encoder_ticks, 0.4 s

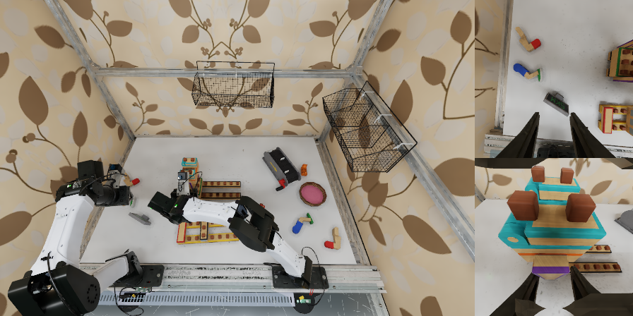R joints 70 129 103 -35 55 53, 307 129 133, 86 -2 -51, 0 -100 4, 47. L joints 18 63 57 -60 6 12, 242 365 181, 41 3 -91, 9 -100 0, 47. Camera -112 -76 867, 63 1 -78, 1 -100 0
2846,3512,3215,1648,2676,2653,47,2248,2768,2692,1370,2115,2183,47

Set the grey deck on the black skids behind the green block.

2846,3503,3212,1667,2670,2647,48,2248,2768,2692,1370,2115,2183,47
